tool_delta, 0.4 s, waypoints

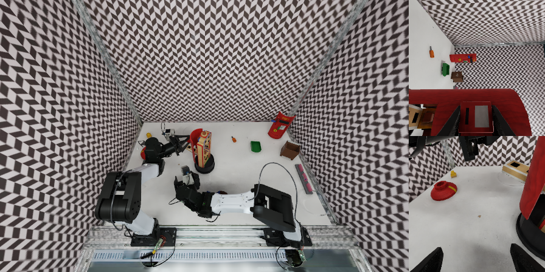R -112 695 297, -41 36 84, 91 12 39, 79. L -88 578 446, 86 -2 52, 0 -100 -3, 33. Camera 797, -1 78 63, 100 1 0

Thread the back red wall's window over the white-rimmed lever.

R500500500500500500501 L493503509501500498467
